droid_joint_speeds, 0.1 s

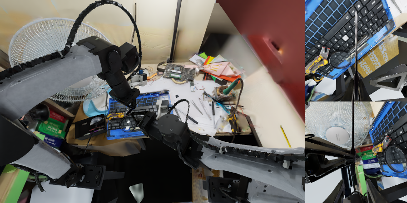R joints 63 91 36 39 2 91, 210 82 145, 48 83 -28, -14 -24 -96, 36. L joints -32 102 91 -79 15 -1, 255 102 145, -14 -21 -97, -48 -84 26, 8. Camera 27 -15 590, 50 8 -86, 9 -100 -4

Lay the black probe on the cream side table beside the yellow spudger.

[-0.02, 0.23, 0.27, -0.08, 0.00, -0.06, 0.61, 0.00, 0.00, 0.00, 0.00, 0.00, 0.00, 0.96]
